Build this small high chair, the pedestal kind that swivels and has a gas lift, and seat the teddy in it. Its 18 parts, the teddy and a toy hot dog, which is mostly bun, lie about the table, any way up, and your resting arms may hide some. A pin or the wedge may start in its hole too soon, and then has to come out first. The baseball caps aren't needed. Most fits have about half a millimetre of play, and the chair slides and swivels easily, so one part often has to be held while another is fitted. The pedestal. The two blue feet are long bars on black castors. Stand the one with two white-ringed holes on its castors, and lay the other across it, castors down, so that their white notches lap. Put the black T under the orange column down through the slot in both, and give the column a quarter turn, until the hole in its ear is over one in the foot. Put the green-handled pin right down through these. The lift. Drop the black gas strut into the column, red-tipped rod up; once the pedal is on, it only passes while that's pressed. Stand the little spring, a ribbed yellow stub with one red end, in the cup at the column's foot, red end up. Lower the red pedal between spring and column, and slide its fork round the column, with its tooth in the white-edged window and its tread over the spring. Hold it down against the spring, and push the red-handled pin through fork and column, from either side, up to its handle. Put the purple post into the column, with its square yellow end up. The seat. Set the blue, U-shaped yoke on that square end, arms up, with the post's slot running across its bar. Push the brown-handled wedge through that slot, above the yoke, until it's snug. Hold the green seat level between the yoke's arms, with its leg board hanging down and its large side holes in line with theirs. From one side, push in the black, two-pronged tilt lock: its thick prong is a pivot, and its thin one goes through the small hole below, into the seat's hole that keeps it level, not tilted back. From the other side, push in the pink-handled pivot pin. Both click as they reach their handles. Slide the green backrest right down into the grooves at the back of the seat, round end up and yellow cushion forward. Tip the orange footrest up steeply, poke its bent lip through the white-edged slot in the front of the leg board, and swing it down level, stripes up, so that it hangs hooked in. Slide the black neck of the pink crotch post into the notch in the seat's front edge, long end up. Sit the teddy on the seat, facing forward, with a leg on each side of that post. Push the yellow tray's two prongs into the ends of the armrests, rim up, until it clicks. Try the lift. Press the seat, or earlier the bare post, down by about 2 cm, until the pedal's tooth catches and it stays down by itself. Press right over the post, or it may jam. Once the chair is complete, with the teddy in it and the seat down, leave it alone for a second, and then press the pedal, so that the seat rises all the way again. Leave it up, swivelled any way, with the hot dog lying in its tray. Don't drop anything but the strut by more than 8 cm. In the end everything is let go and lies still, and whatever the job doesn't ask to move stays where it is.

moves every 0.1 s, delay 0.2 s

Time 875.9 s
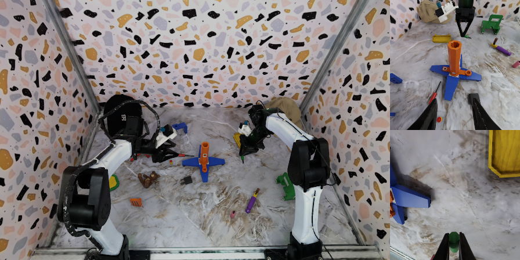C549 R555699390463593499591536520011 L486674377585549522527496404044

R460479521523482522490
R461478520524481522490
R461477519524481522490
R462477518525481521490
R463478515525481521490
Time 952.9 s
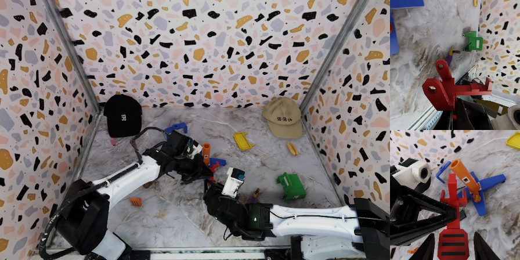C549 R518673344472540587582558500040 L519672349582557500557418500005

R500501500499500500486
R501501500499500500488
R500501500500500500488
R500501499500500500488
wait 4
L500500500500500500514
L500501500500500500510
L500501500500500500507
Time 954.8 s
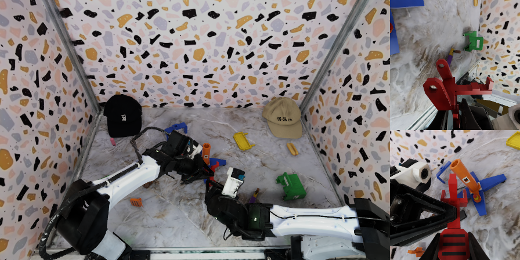C549 R518673344472540587581558500031 L518672349582558499558418499015

L471484512512510501500
L477493513514514501500
L481503515515517502500
L482508521517519502500
L480509526519519501500
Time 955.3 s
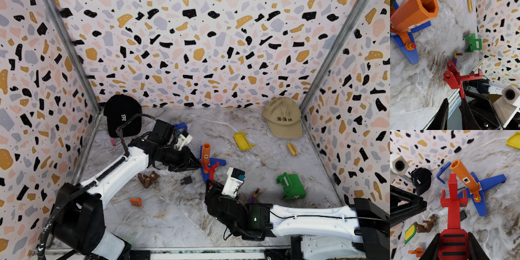C549 R518673344472540587581558500031 L507666356581559501558421479015

L482510524520520500512
L483509523521520499512
L483511523521520498507
L483512523521520497500
L483514523521520497500
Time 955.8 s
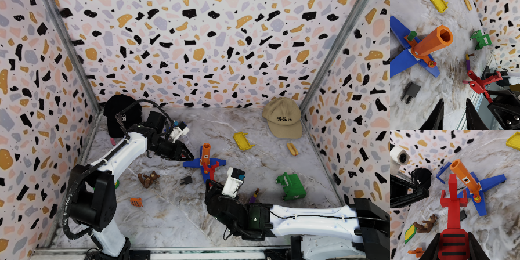C549 R518673344472540587581558500031 L499671368580560500552431450026

L483515523521520496500
L483516522522520496500
L482517522522519495500
L482519521522519495500
L482520520522518495500
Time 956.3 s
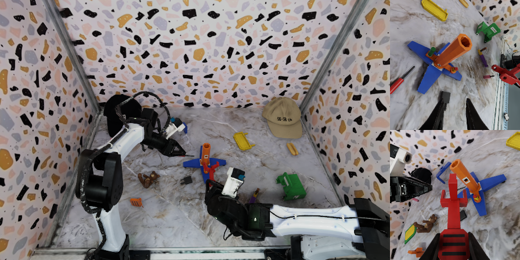C549 R518673344472540587581558500031 L492678379580559499538448424026

L482521520522518495500
L482522519521517494500
L482524518521517494500
L482526516521516494500
L484526514520515494500
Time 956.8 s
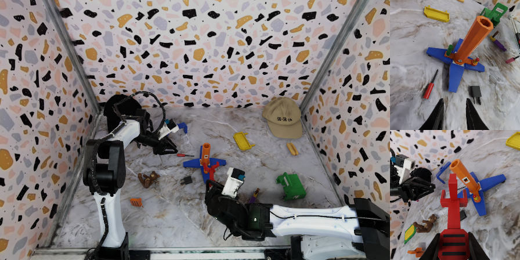C549 R518673344472540587581558500031 L484688389582557500520472406026

L487523512518513494500
L489519509515511494500
L493517506511509494500
L496514505507506494500
L498513503504504494500
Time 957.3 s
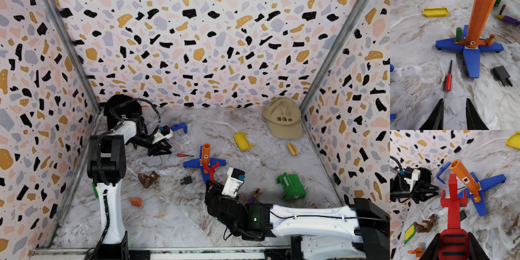C549 R518673344472540587581558500031 L477699394583555500504495400026

L499511502502503494500
L498509503501502495500
L498509503500501495500
L498509502500501495500
L498510502499500495500
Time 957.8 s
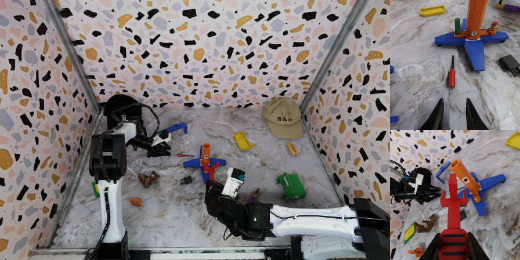C549 R519673344472540587582558500031 L477703395584554500500500400026

L498508501498500495500
L499506500497500495500
L500503499497500495500
L500501499497500495500
L500501499496499495500
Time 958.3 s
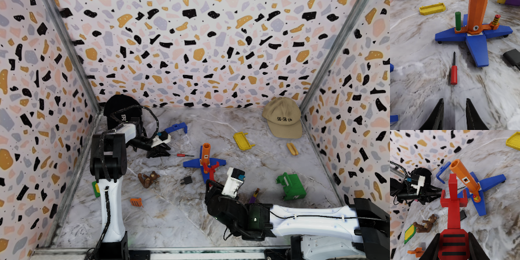C549 R519673344472540587582558500031 L476705396584554500499503400026

L500501499496499495500
L500502497496499496500
L500501497497500497500
L501500497
hold
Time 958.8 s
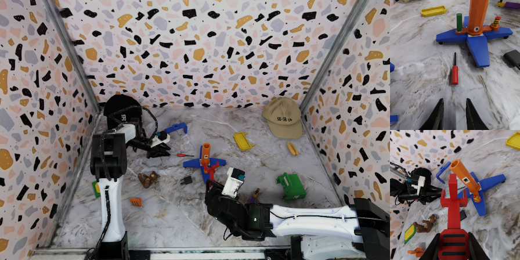C549 R519673344472540587582558500031 L476705396586551500499501400026

hold
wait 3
L509505502499500501500
L517509503
L517510503
L519512502
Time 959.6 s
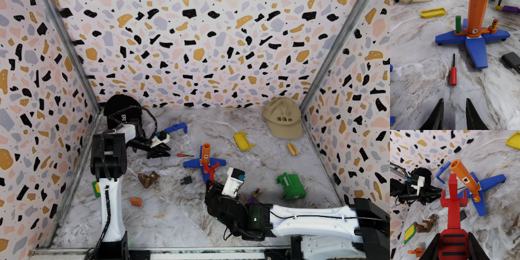C549 R519673344472540587582558500031 L477705396587550500500500400026

L517513501498501501500
L515513501
L513512501
L510507502
L510505502
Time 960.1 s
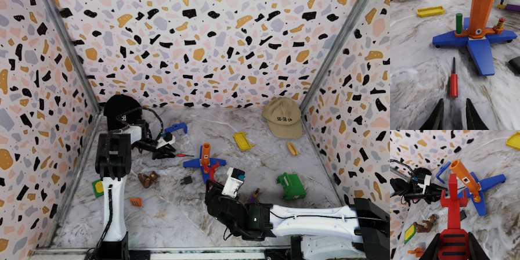C549 R519673344472540587582558500031 L483709396586550497498498400026

L509506501501500501500
L511508499
L511509498
L508508498
L505507498
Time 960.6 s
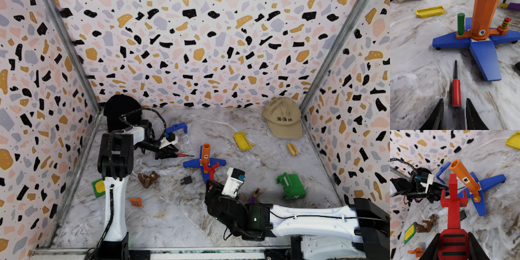C549 R519673344472540587582558500031 L486710397586550498497500400026

L503506498
L503506498
L503506498
L503506497
L502505498
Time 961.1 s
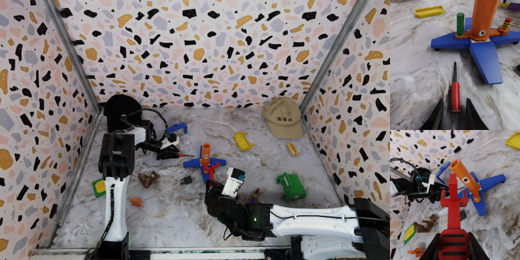C549 R519673344472540587582558500031 L487710397587550498497500400026

L501503499
hold
hold
hold
hold
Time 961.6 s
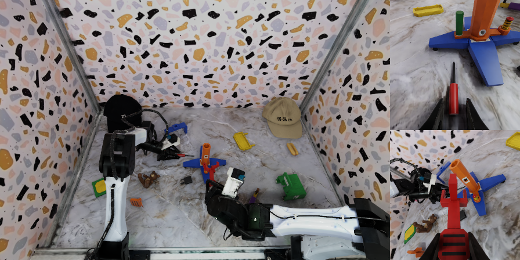C549 R519673344472540587582558500031 L487711396586550497498499400026

L500501500501500501474
L500501500501501500474
L500500500500501500490
L500500499500501500490
L500500500501500500490
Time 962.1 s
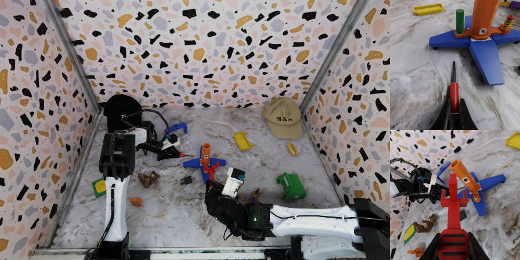C549 R519673344472540587582558500031 L487711396586551498498499400011

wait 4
R499507506501499492490 L500491499
R498513512502498484490 L500481498499500500490
R497518515503498479490 L500467497499499500490
R496515518503497479490 L499452497499498500490
R494505514503497485490 L500449499
R492502516503497486490 L500457487502494500490
R491505518503497484490 L500470474502491499490
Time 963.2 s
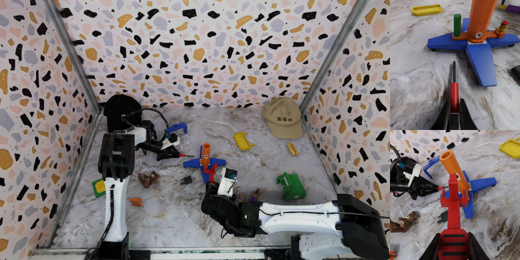C549 R520683348481545587593535501031 L487706395586551497498496400011

R492504516503498488490 L500481475501492499490
R493506517503497488490 L506490485505494499490
R493504517503497489490 L509495495508495499490
R492505519503498489490 L510499490507496499490
R491500514502498494490 L507492498508497499490
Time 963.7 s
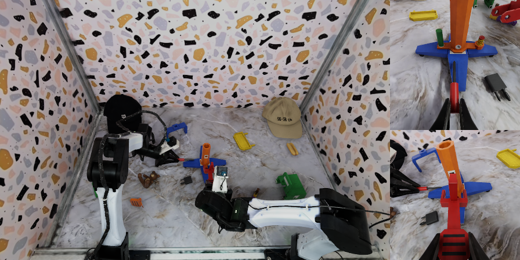C549 R520690354489549587599513505031 L488704382586551501505493400011

R491498513502498497490 L504491504506498500490
R491497514502499499490 L501491506505498500490
R491500515502499499490 L500491506503498500490
R491501513 L500491505503498500490
R490499511502499501490 L499491505503499501490
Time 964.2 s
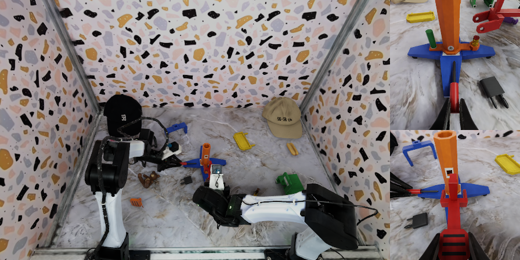C549 R521694357493549587600503506031 L489705380586550504506497400011

R490498511502499501490 L499491504503499501490
R491499511 L500492503
R492498512501499501490 L501493502
R491496510 L501495501
R490494508502499503490 L501498500
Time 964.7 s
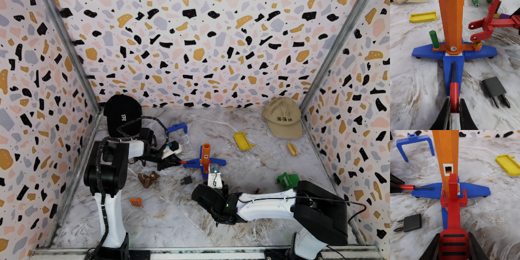C549 R521697360495550587600499506031 L489703382586551506508499400011

R489493506502499503490
R490492506502500504490
R490492505502500504490
R491492505502500504490
R492493504501500503490
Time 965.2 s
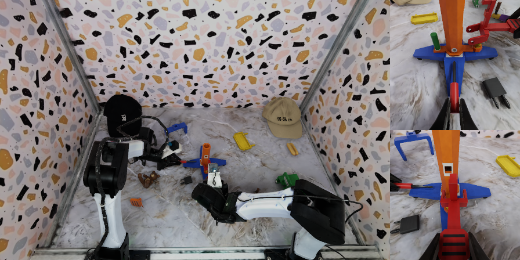C549 R520697360495549587600498507031 L489703382586551506508499400011

R496495503
R498498502
hold
hold
hold
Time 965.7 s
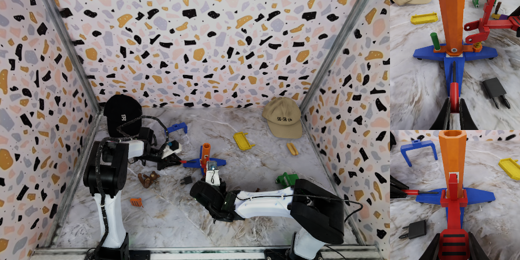C549 R518695362493548587600501507031 L489703382586551506507499400011

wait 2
R500502503 L500499501500500498490
R499503507 L500499501500500497490
R499504510 L500499501500500496490
R498504511 L500500501500500495490
R497501507 L500502500499499496490
R496502504 L500504499499499497490
R497503503 L500507498498499498490
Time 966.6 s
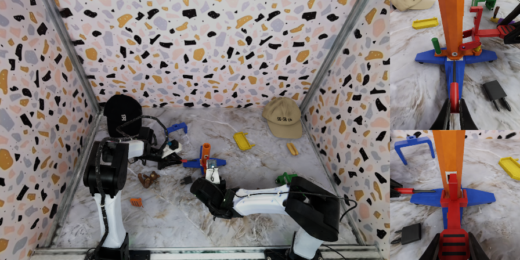C549 R519697365495549587600500506031 L490701382588548506506502400011

R498504503 L500506498
R499506502 L499506499
R499507501 L499506498
R500508500 L498507498497500499490
R501507499 L499507498
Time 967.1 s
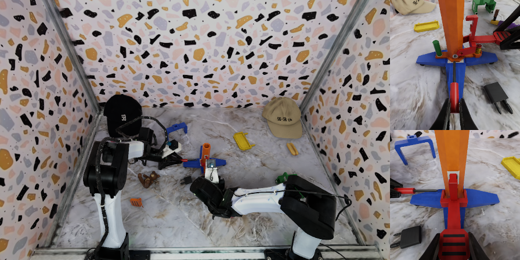C549 R518699366494549587600500507031 L491701382588546507507502400011

R501505499 L499506498
R501504498 L498507499
R501504498 L498506499
R501504497 L498504499
R501504498
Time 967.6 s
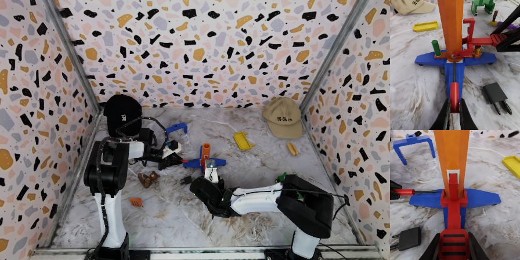C549 R518699366494549587600501506031 L490702382589546506507500400011

R501504498
R501503498
R501503498
R501502498
R501501499
